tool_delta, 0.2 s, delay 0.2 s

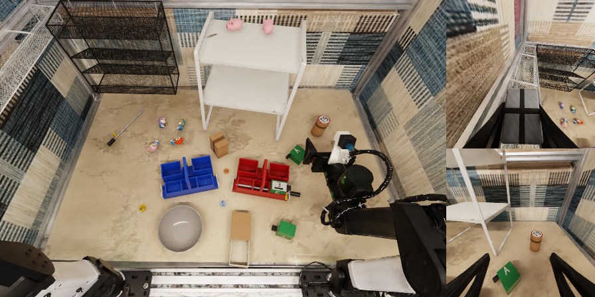R 302 590 377, -2 8 100, 100 3 2, 94. L -548 331 353, -13 28 95, 99 -2 15, 43. Camera 744, -1 86 52, 100 1 0

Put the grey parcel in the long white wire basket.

R472502501488483528500 L500502496499499500512
